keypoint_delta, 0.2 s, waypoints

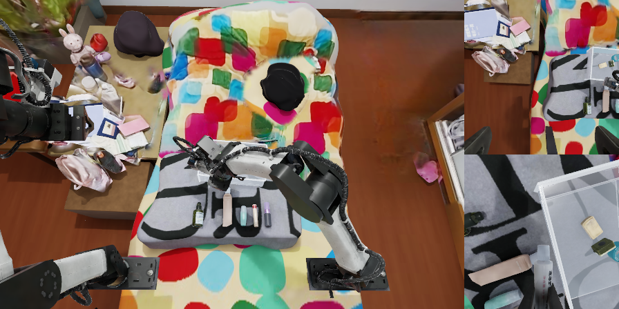R -35 837 331, -12 98 17, 35 -12 93, 11. L -349 471 306, 0 88 48, 100 -1 0, 94. Camera 964, 1 89 45, 100 -1 0

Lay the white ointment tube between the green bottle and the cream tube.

R489499476494492540505491524 L500500500500500500500500500
